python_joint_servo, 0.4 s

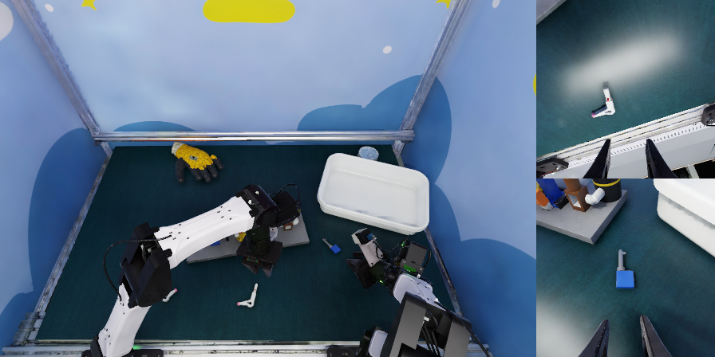R joints -28 71 20 -11 -45 -49, 258 -310 44, 63 47 -62, 56 -83 -6, 27. L joints -54 125 115 -85 15 -34, 197 -46 111, -26 -7 -96, -32 -94 15, 32. Camera -125 -58 883, 64 -1 -77, -1 -100 0
right.servo_j([-0.490, 1.245, 0.354, -0.192, -0.791, -0.861])
right.gripper.move(0.027)
left.servo_j([-0.946, 2.185, 2.004, -1.486, 0.267, -0.590])
left.gripper.move(0.032)

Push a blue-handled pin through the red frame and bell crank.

right.servo_j([-0.469, 1.273, 0.311, -0.037, -0.830, -0.849])
right.gripper.move(0.029)
left.servo_j([-0.961, 2.221, 1.938, -1.492, 0.180, -0.675])
left.gripper.move(0.031)
